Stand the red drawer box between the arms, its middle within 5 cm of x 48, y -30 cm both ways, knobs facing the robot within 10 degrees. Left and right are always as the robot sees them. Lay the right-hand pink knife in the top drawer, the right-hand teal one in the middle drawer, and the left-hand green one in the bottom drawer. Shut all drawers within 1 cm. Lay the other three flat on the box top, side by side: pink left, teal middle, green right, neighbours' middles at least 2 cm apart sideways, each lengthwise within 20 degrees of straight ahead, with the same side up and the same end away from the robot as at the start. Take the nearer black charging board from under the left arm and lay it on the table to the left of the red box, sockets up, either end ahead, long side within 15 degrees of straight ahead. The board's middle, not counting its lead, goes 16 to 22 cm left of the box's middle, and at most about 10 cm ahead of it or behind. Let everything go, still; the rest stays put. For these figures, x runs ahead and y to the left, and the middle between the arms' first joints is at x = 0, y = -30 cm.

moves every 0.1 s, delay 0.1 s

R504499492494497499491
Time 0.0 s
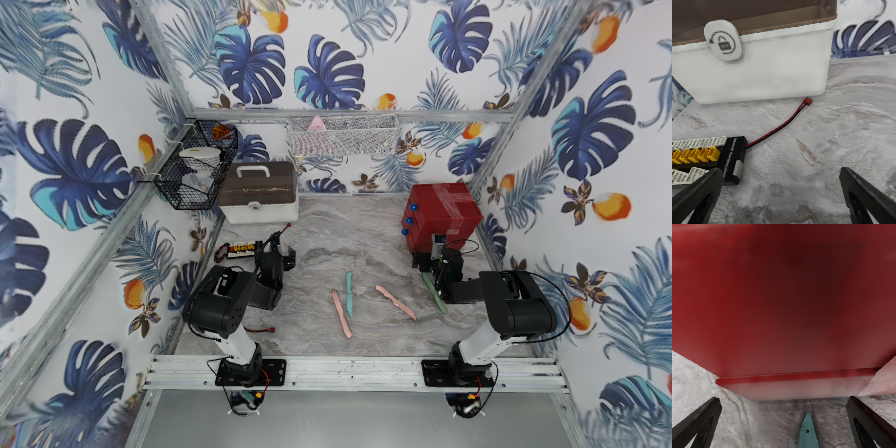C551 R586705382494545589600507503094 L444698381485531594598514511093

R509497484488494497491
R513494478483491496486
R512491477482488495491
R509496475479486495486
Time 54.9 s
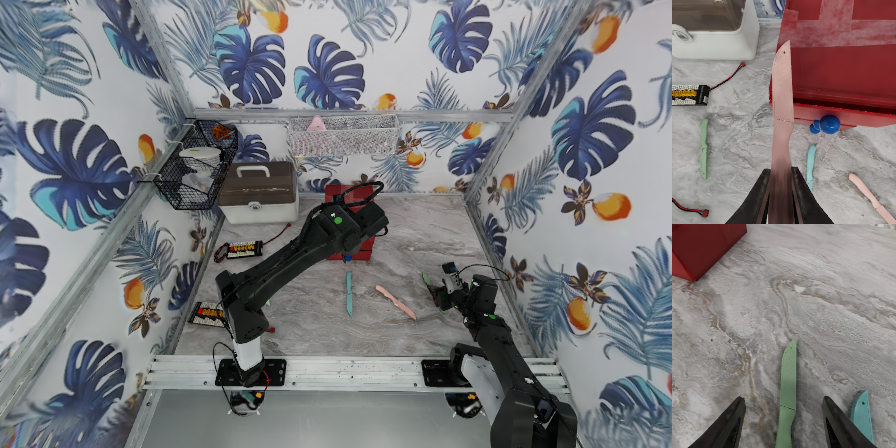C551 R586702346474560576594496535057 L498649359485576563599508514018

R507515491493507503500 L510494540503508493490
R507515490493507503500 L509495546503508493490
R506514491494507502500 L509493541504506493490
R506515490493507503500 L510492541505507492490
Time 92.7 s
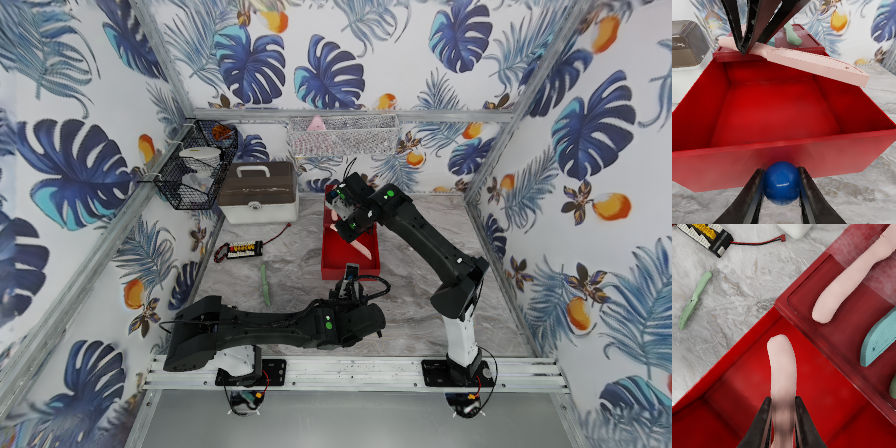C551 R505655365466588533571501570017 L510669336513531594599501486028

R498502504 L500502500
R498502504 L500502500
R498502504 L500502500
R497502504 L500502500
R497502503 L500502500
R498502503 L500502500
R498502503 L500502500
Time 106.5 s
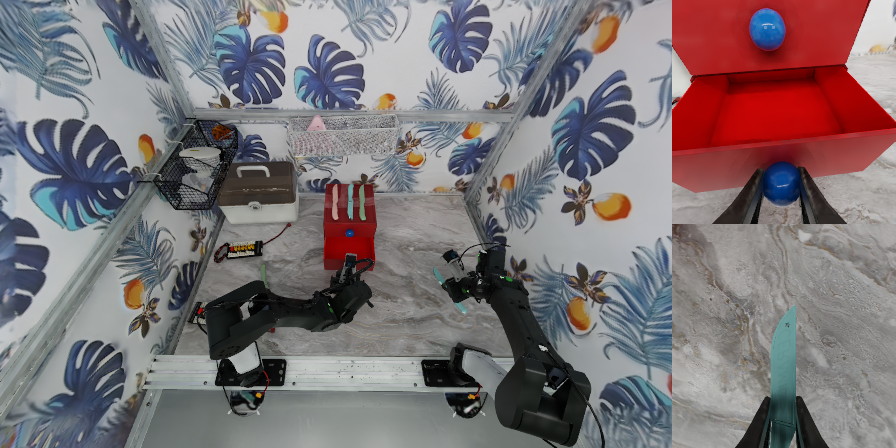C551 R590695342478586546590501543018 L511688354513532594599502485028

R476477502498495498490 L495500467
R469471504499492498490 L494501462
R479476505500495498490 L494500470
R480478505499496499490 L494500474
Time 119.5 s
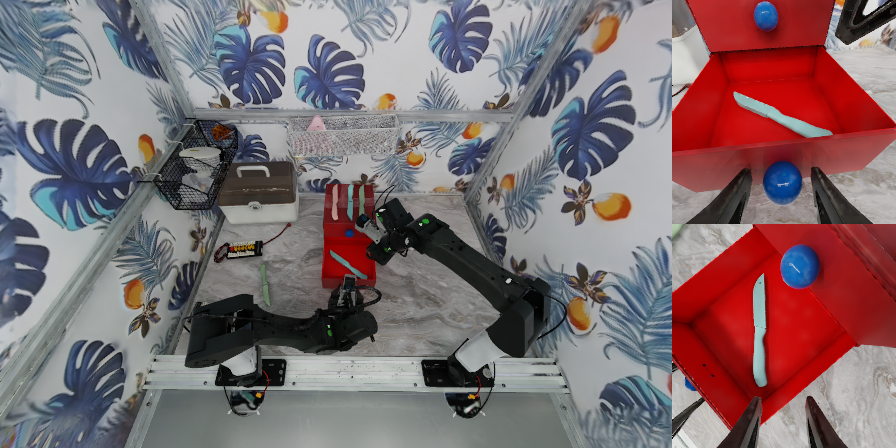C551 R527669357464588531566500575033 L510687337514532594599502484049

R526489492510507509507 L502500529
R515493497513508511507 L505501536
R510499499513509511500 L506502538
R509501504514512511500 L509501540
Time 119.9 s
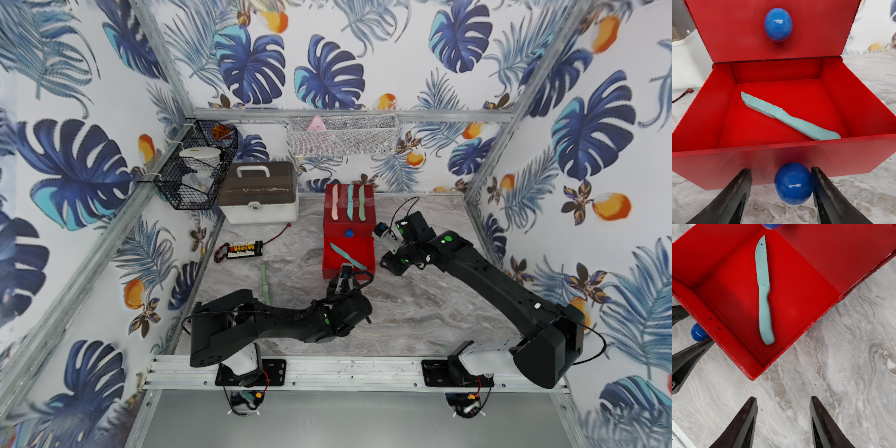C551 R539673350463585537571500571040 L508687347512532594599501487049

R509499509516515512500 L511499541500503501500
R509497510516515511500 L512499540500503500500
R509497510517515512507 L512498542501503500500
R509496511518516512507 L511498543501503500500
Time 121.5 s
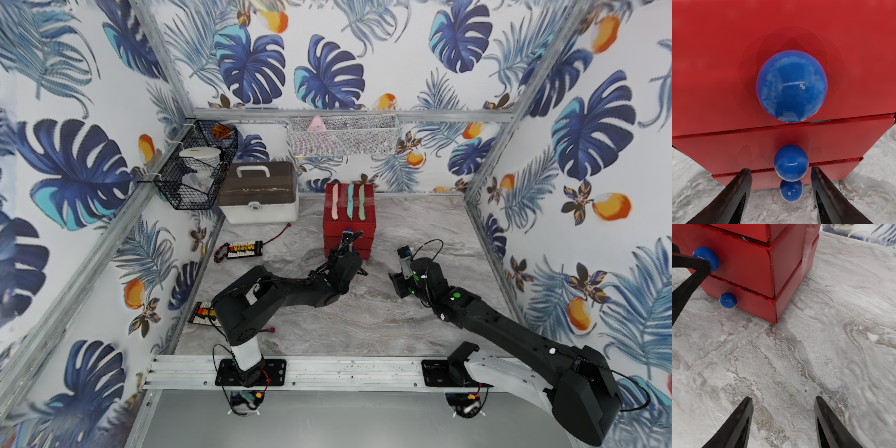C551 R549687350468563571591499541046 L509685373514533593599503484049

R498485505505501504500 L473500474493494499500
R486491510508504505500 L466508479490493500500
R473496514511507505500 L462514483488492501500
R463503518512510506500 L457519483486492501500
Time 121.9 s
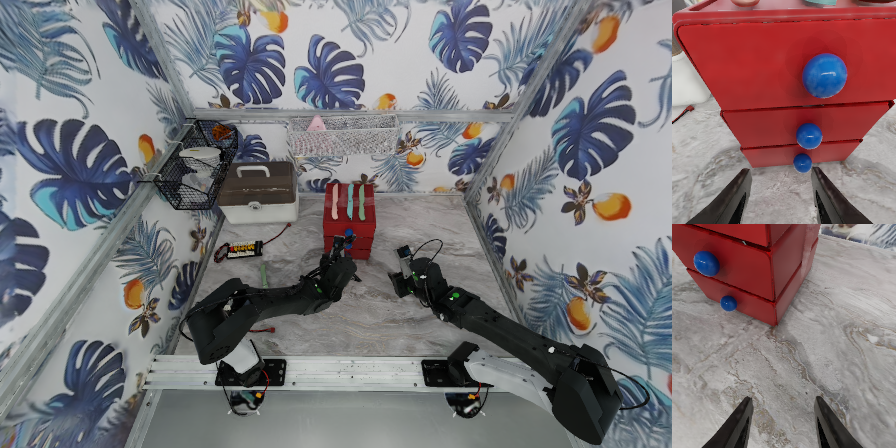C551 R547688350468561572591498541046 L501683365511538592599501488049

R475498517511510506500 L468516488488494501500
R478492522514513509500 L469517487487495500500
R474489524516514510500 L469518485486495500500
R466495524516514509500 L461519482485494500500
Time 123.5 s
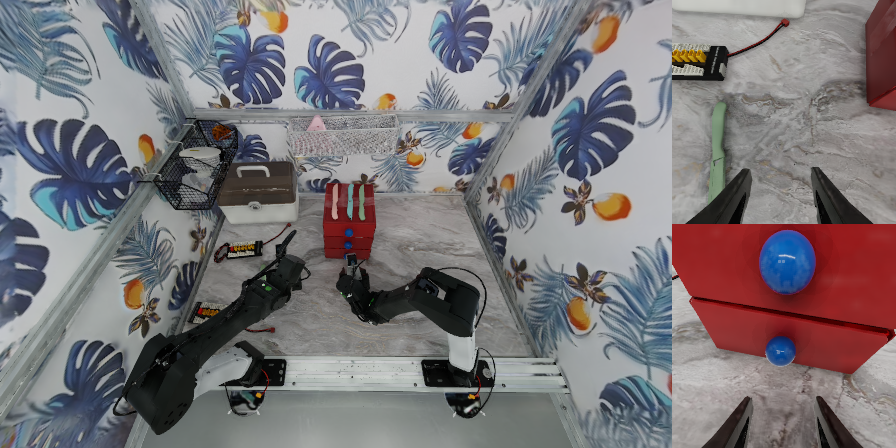C551 R512706366488537592599494515046 L456693352490571569599499515049

R495492523506504505500 L475515484487499498500
R497491515505503504500 L477516482486500498500
R495488508504502503500 L478516483486501498500
R494486507504501504500 L474515483486499498500
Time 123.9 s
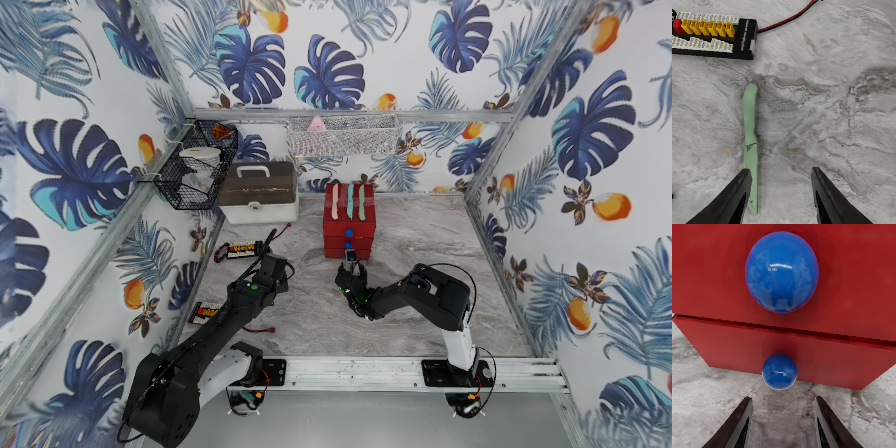C551 R512707370491535593599496511046 L445697348486579560597500522049

R495487506504501503500 L479514484488500498500
R496489505503501503500 L490511487491502498500
R496489505503501502500 L496513490492503498500
R496489505503501502500 L499515492494503498500
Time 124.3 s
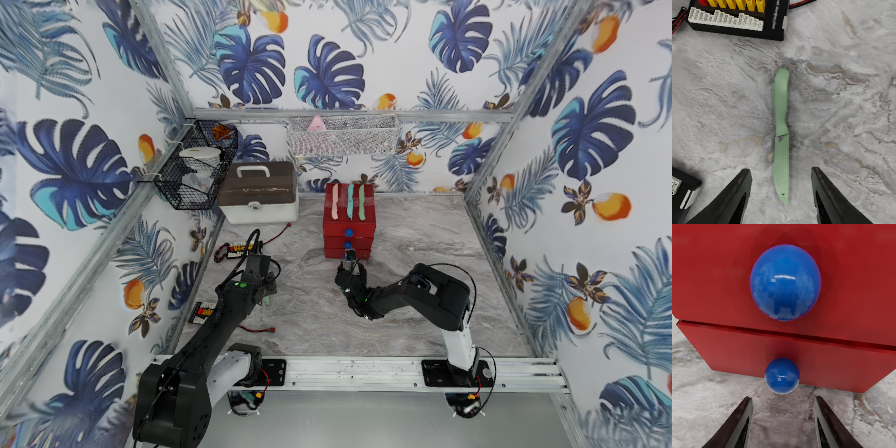C551 R511707371490534593599497511046 L437699345485584552596501527049

R496489505503501502500 L498516494495502498500
R496489505503501502500 L499515495495502498500
R496489505503501502500 L499512499497501498500
R497491504503501502500 L500510501498501498500
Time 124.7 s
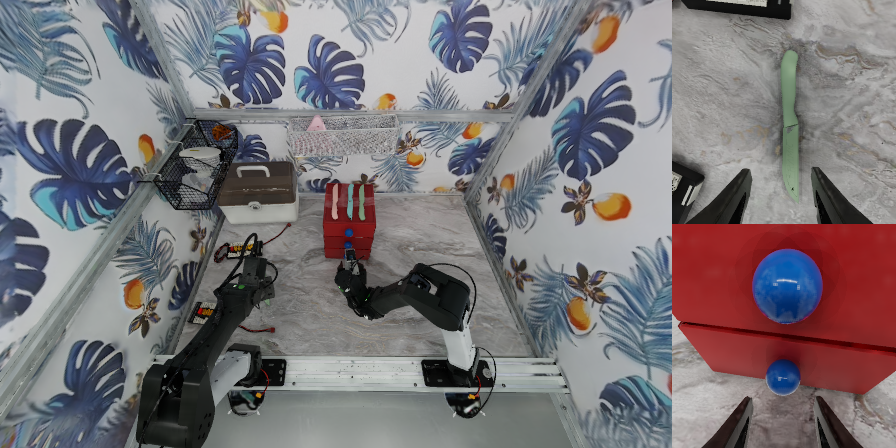C551 R511706371490534594599497512046 L435703342485586548596502526049

R499493503502501502500 L500510501
R501496502 L499510501
R501497501 L500508501
R501497501 L502506502
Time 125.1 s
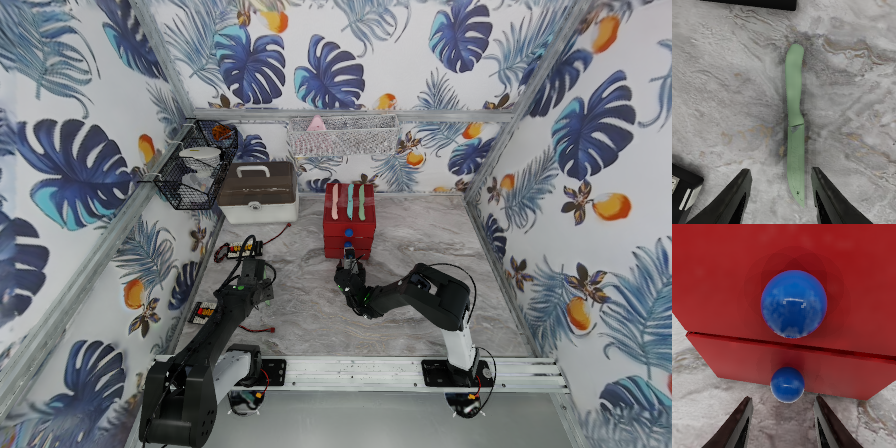C551 R510705372490533594599498512046 L434705342485587547596502527049

R501497501 L504503503
R501497501 L504502503
R501497501 L504502502
R501497501 L504503502
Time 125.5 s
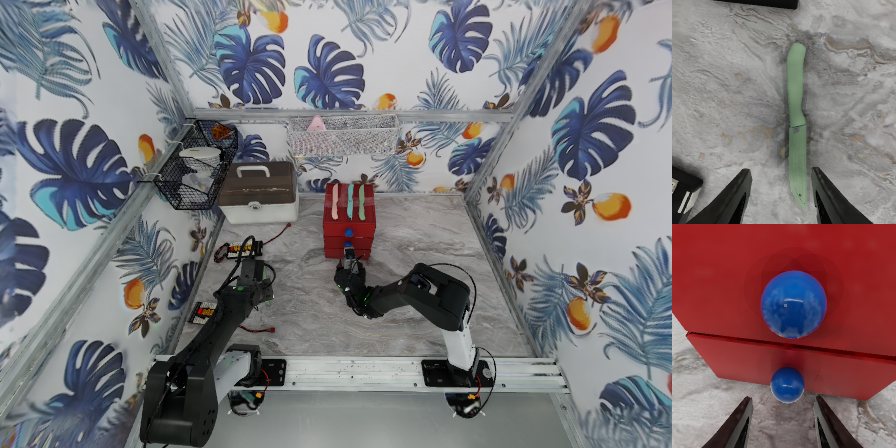C551 R510705372490532594599498511046 L434706342486587548596501526049

R501497501 L504503502
R501498501 L503503502
L504503501
L503503501
L503503501
L503503501
L503503501
L503503501
L503502501
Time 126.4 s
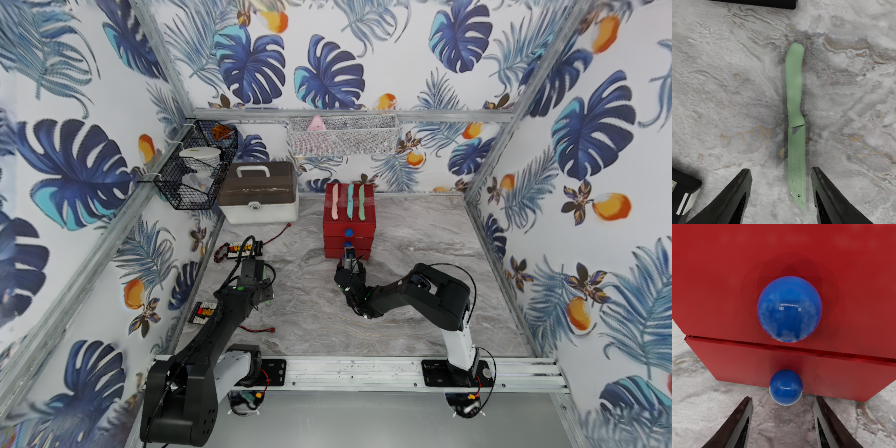C551 R510704372490532594599499511046 L434706342486587548597501526049

L502501501
hold
hold
hold
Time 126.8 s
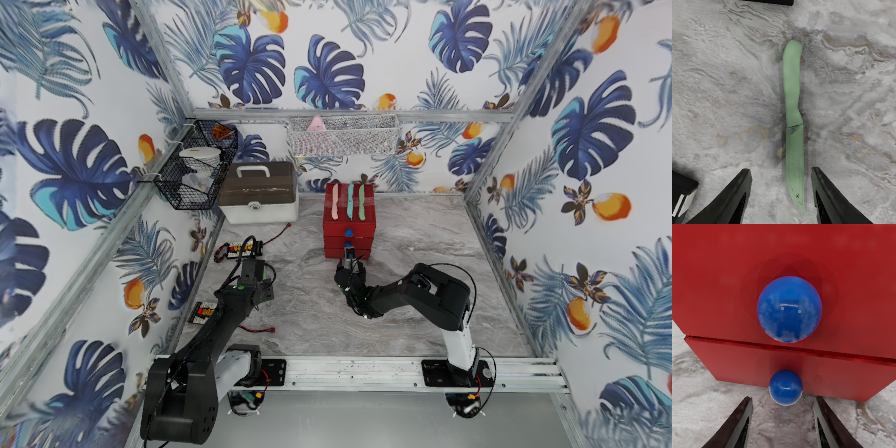C551 R510704372490532594599499511046 L434707342487587547597501526049

R500500505500501500500 L502507512
R500501511 L503514522
R499501515500502500500 L502518522
R498505515 L502514519
R497512512 L502508515506500499500
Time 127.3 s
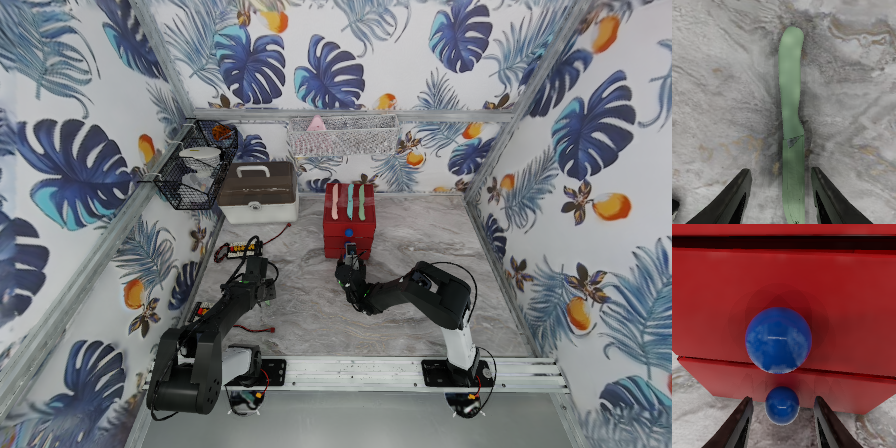C551 R511702376492530595600501508046 L434713345487589543597502525049

R497516510498499497500 L502512509504500499500
R497515506498498497500 L502509505
R496512504498498497500 L501504504
R496509503498498498460 L501503501500500500460
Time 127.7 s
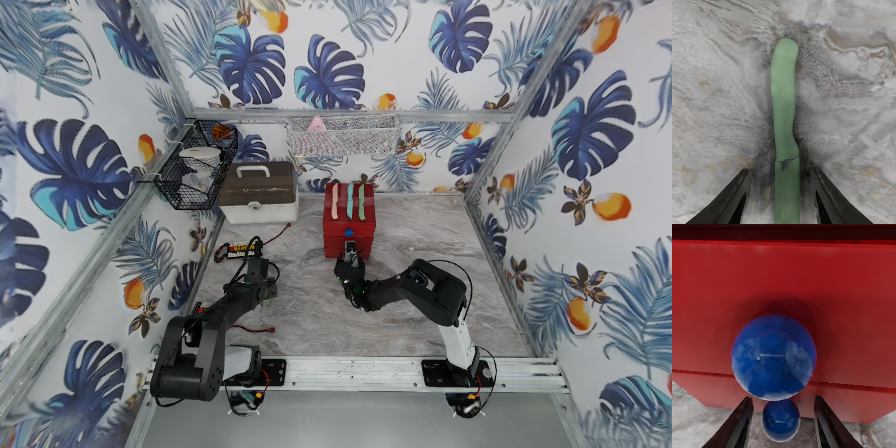C551 R511703378494530595600500507046 L435716348487588546597500525049

R496509503498498498460 L501502499500500500460
R497509502498498498473 L501502498499500500469
R498510502498498498475 L500503497499500500482
R497509502498498498475 L500503497499500500483
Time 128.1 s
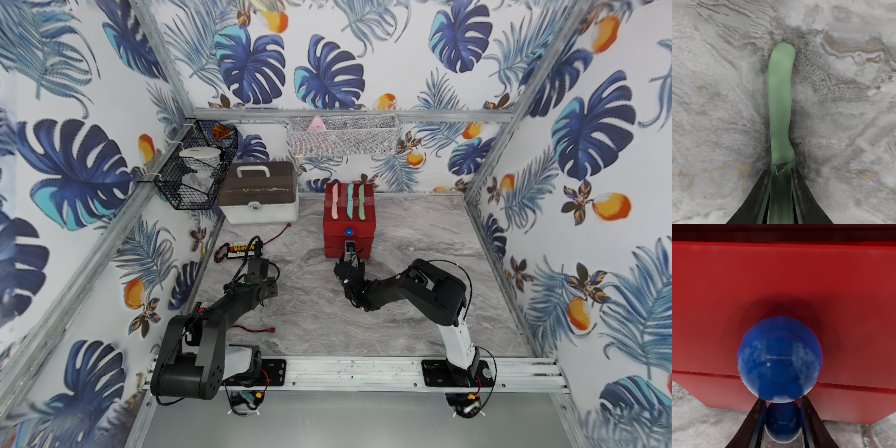C551 R510703378493530595600501507026 L435716349488587547597500525018

R498510502498498498475 L500503497499500500483
R498509502498498498490 L500503497
R497509502498498498490 L500503497
R497510494498498498490 L500503497
R497510486498498498490 L500503497
R497510474498498498490 L502488497498502500490
R499511464498499498490 L503473497498504500490
R498511460498499498490 L504464497498504500490
R498511456497499498490 L509462501498510500490
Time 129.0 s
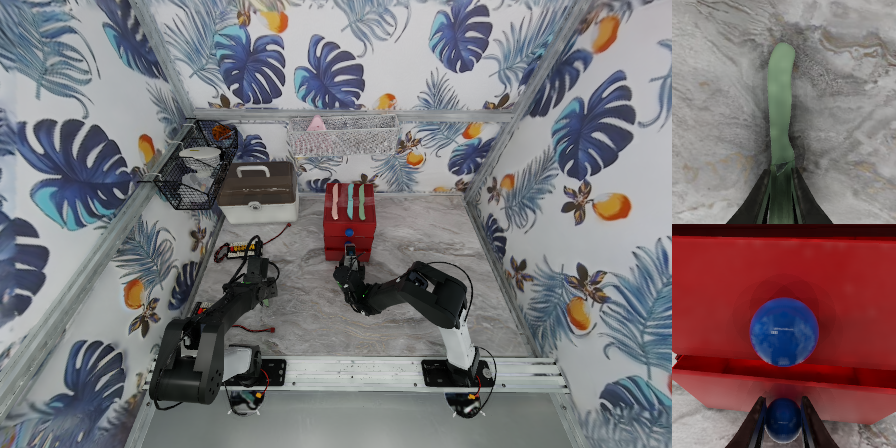C551 R510703373494529595600501507026 L435713348489588546597500524017

R498512452497498498490 L513468499497516501490
R499512457496498498490 L513479496495517501490
R499512455496498498490 L515482495495519501490
R498512453496498498490 L517481497496521500490
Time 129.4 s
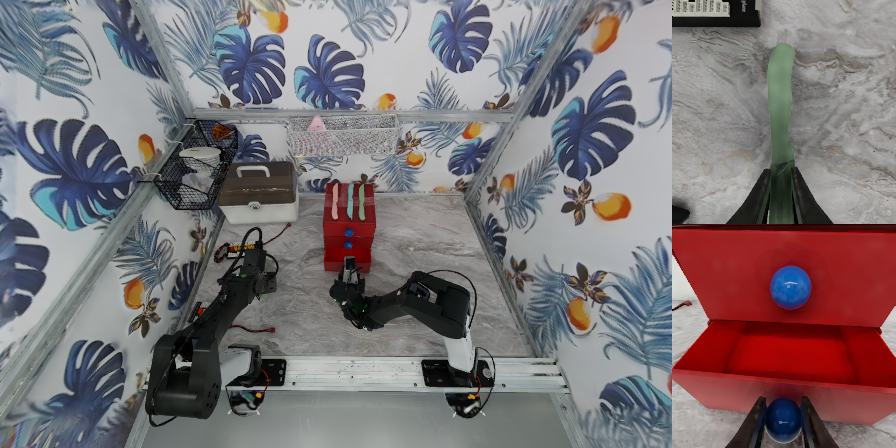C551 R510703362494528596600500506026 L438705348494589546599500512018

R499513458496498498490 L516482500497519500490
R499513455496498498490 L517481501498521500490
R499513453496497498490 L519481500497523500490
R500513460496497498490 L517484500498520500490
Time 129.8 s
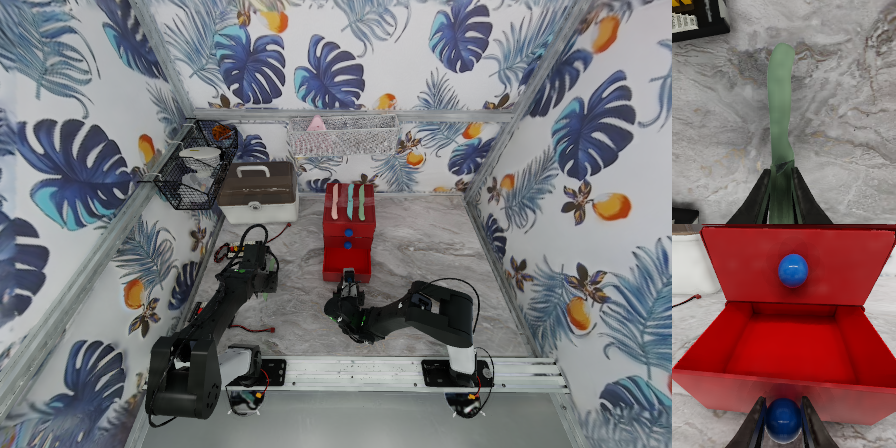C551 R509703352495527596600500505026 L441702348500590543600501497018

R501513464495497497490 L519483500497522500490
R501513468495497497490 L521484498496524501490
R501513475495497497490 L523481498496528501490
R501513483495497497490 L525480498496530501490
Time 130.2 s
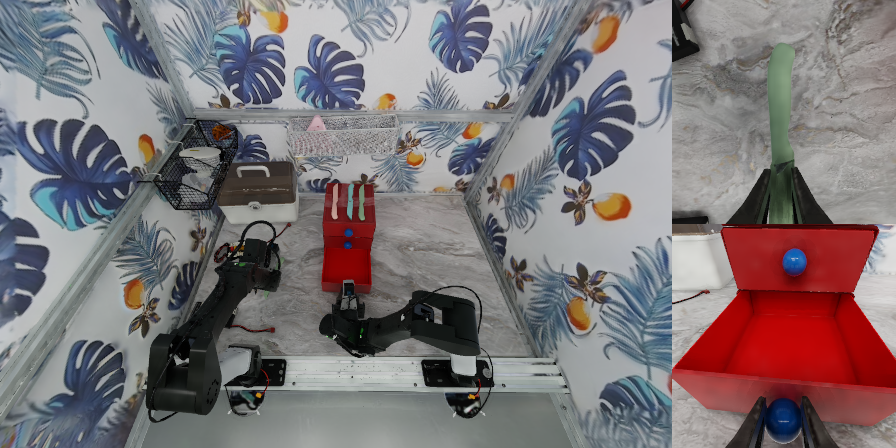C551 R508703341495527596600500505026 L446698348509592538596501474018

R501513489495497497490 L524481497496530501490
R501513492495497497490 L525481496495530501490
R501513492495497497490 L525482495495530501490
R501513493495497497490 L525481494495531501490
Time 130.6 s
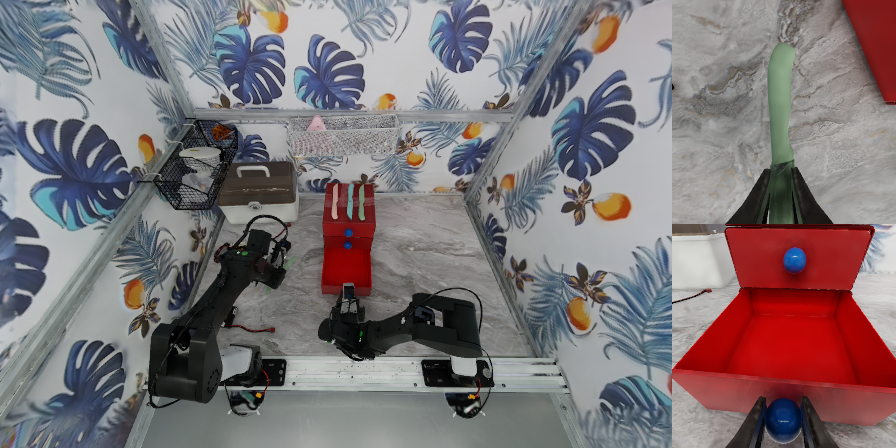C551 R508703340495527596600501505026 L452694349517593531586501448018

R501513493495497497490 L527481494495531502490
R501513493495497497490 L529481494495531502490
R501513492495497497490 L537485497496524501490
R501513492495497497490 L542489500496517500490
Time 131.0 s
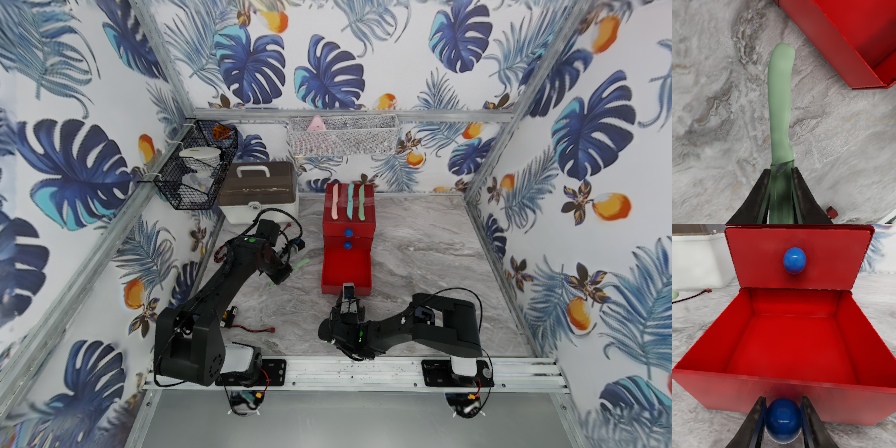C551 R508703340495527596600501505026 L460689349522595522567502426018

R501513493495497497490 L543492502496511499490
R501513494495497497490 L543493506497505499490
R501513494495497497490 L542493509
R501513494495497497490 L542493510
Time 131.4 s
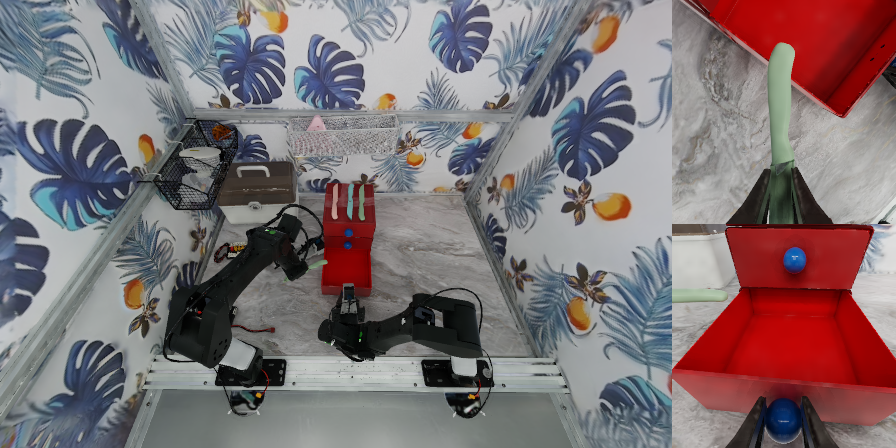C551 R508703339495527596600501505026 L472689350524596516555500417018

R501513494495497497490 L542493513500496499490
R501513494495497497490 L543493516501496499490
R501513494495497497490 L543493517502496499490
R502512495495497497490 L541493516502496499490
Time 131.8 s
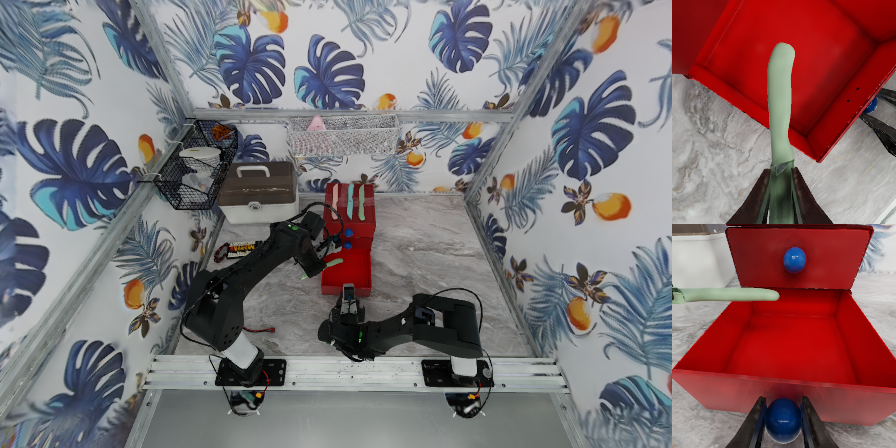C551 R508703339495527596600501505026 L487689353525596514554498416018

R502512496495497497490 L537493515501496499490
R502512496495497497490 L532493513501496499490
R502512496495497497490 L526493511501496500490
R502512496495497497490 L521494508501496500490
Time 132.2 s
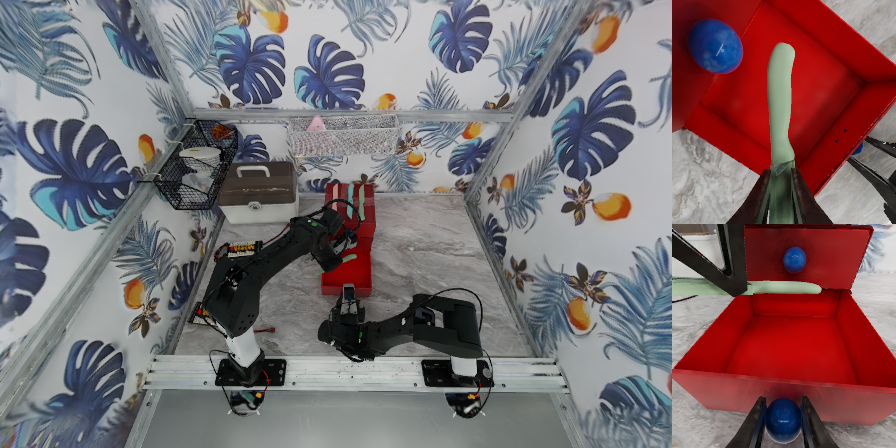C551 R508703339495527596600501505026 L499689357525596515554499416018

R502512496495497497490 L513494505501497500490
R502512496496498497490 L509498504
R502512496496498497490 L507501503
R501511497496498497490 L509503504
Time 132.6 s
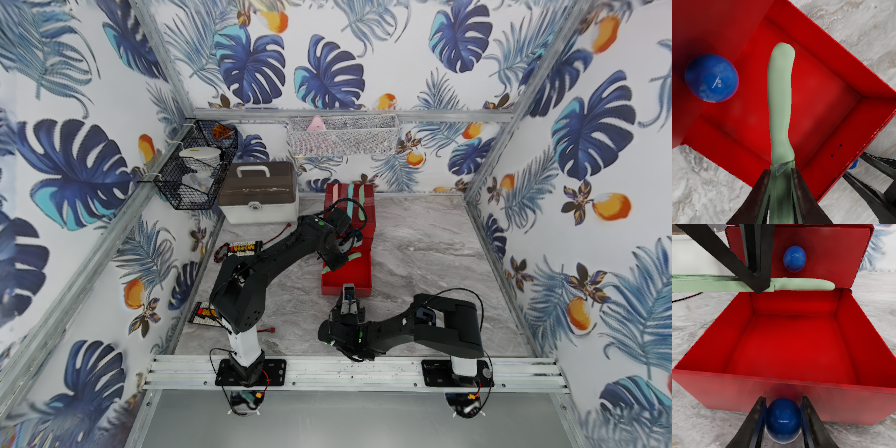C551 R508703339495527596600501505026 L502690358525596515556499417018

R501511497496498498490 L510504504
R501511497497498498490 L510504504
R501511497497498497490 L510504504
R501511497497498497490 L508503503
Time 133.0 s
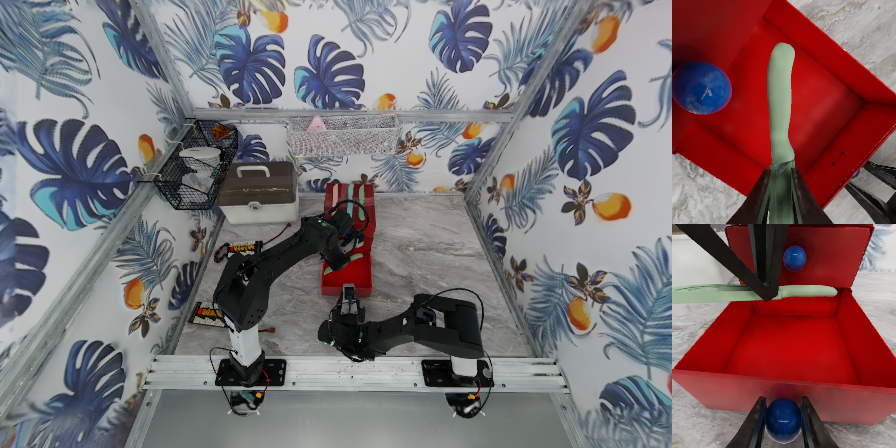C551 R508703339495527596600501505026 L504692359524596515556499417018

R501512497497498497490 L506501502
R501511497497498497490 L505500502
R502511497497498497490 L504500501
R502512497497498497490 L503500501
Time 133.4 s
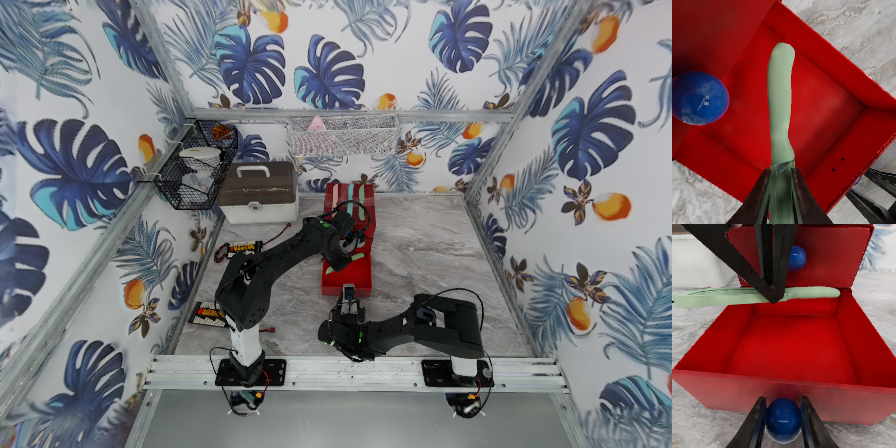C551 R508703339495527596600501505026 L505692359525596516556499417018

R502512497497498497490 L503499500
R502512497497498497490 L503499500
R502511497497498497490 L503499500
R502511497497498497490 L503499500
R502512497497498497490 L503499500
R502512497497498497490 L503499500
R502512497497498497490 L503499500
R502511497497498497490 L502498501
R501511497497498497490 L501497502
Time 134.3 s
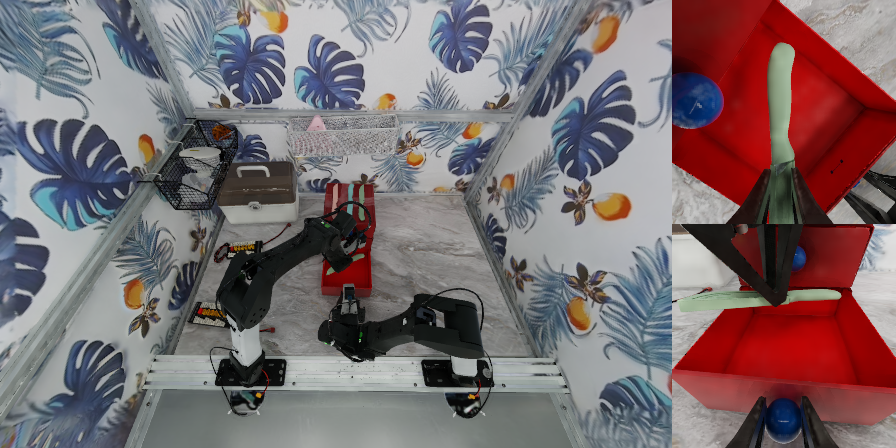C551 R508703339495527596600501505026 L506693359524596516556499417018

R501511497497498497490 L501496502
R502511497497498497490 L501496502
R502512497497498497490 L500497501
R502512497497498497490
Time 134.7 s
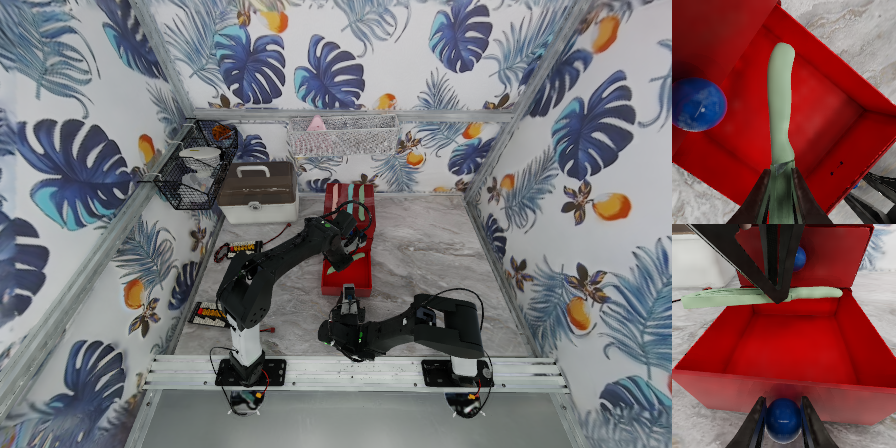C551 R508703339495527596600501505026 L506692360525596517557500418018

R501511497497498497490
R502511497497498497490
R502512497497498497490
R502512497497498497490
R501511497497498497525 L502506502499502500490
R501511497497498497525 L506511504499505500490
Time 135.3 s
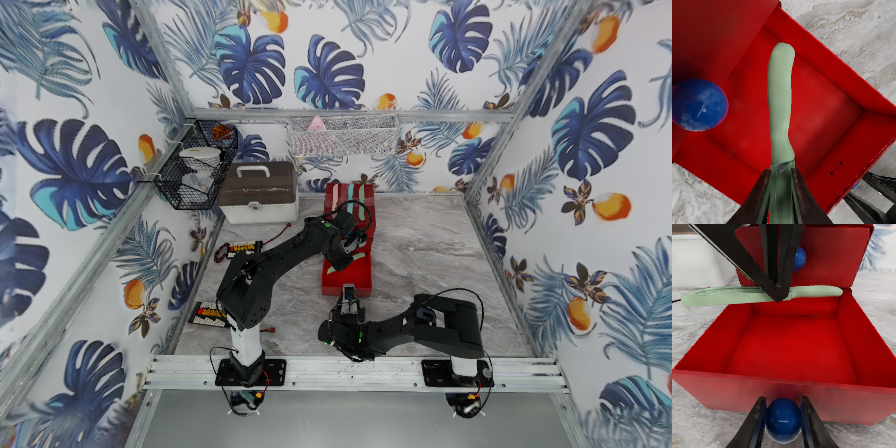C551 R508703339495528596600501505027 L506692360525596517557500418017

R501511497497498497522 L506523503499505500490
R503504500501500497500 L506531502500505499490
R503500501503501497500 L504534501501504498490
R503498502504502497500 L503536499501503498490
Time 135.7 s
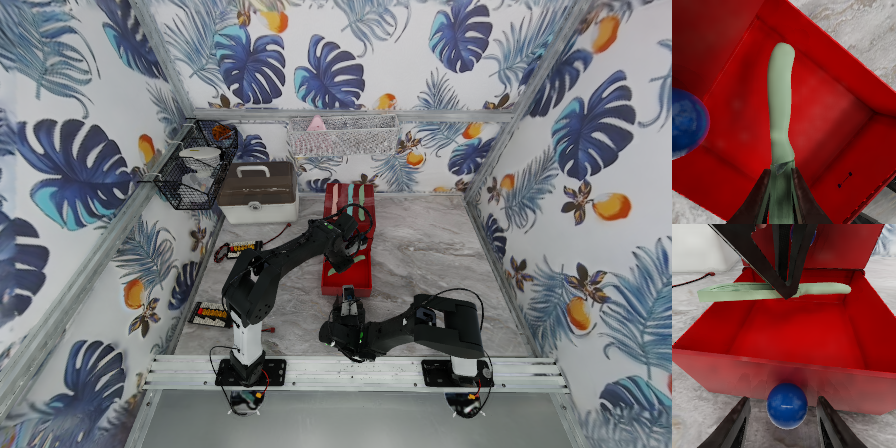C551 R508707337491534594600501509050 L506698360523596515555500417017

R503496502504502497500 L504531500501503498490
R503496502504502497500 L505525502501502498490
R502495503505502498500 L506515503502502497517
R502494503505502498500 L505509502502502497517
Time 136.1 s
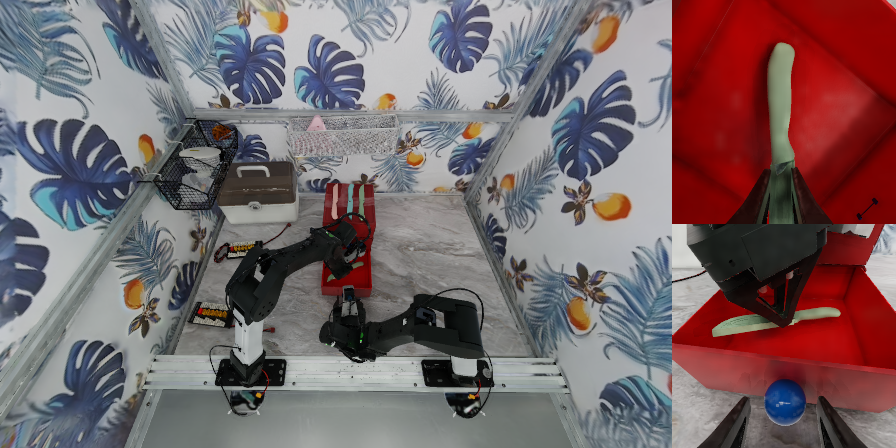C551 R508708337491535593600501510050 L506707360523596514555499416018

R502494503505502498500 L503506500501502498514
R502494503505502498500 L502505498
R502494503505502498500 L501505497
R502494503505502498500 L500505497
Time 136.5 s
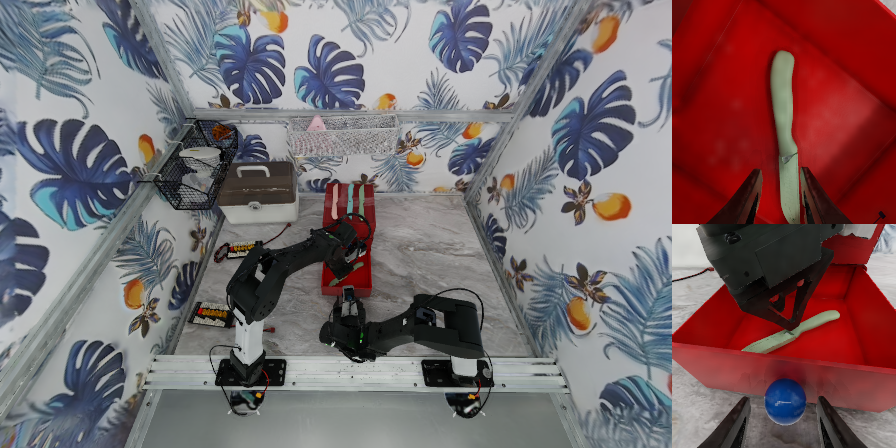C551 R508708337491535593600501510050 L507708361524596516555500416033

R502494503505502498500 L500505497
R502494503505502498500 L500505496
R502494503505503499500 L500490497
R502495502504502499500 L501475497
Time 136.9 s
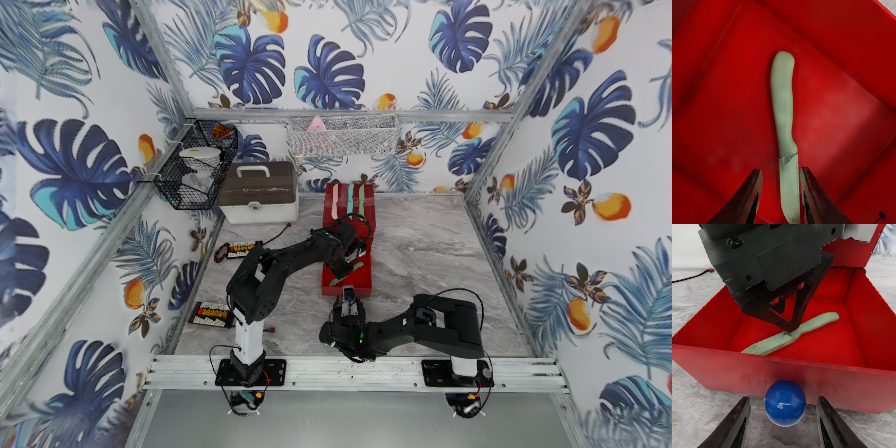C551 R508707337491534593600500510050 L507708361524596516555500416033

R502497502503502499500 L501463497
R501497502503502499500 L497453497
R501497502503502499500 L490450493
R501497502503501500500 L486453489
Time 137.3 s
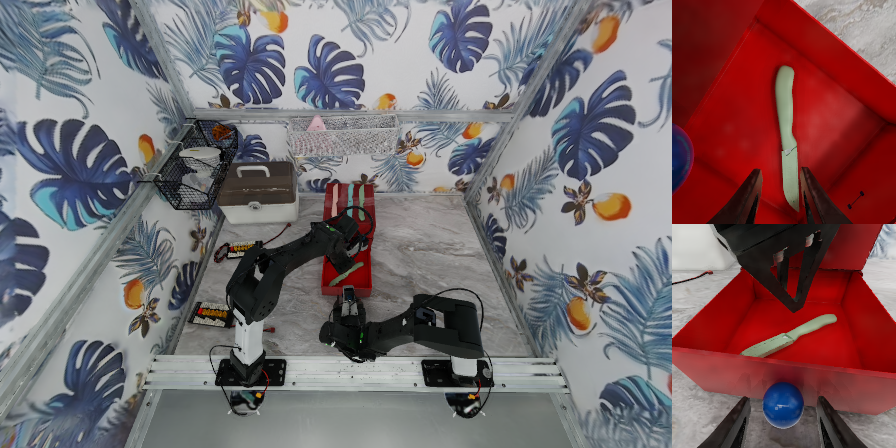C551 R508707337492534594600499509050 L508700362524596516555500416033

R500497501 L474465487
R500497501 L463477484
R501497501 L453487481
R502498501 L463493482498503500500
